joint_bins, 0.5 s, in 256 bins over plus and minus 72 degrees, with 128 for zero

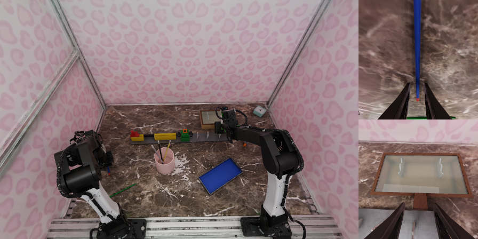R joints 16 116 72 -2 9 10, 506 -192 59, 69 3 -72, 3 -100 -2, 58. L joints 26 106 63 -47 0 2, 280 438 14, 0 -1 -100, 39 -92 0, 29. Camera -117 58 883, 63 0 -77, -1 -100 -1

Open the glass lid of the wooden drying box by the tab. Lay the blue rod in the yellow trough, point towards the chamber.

128 128 129 127 128 128 159 128 127 127 128 128 128 76
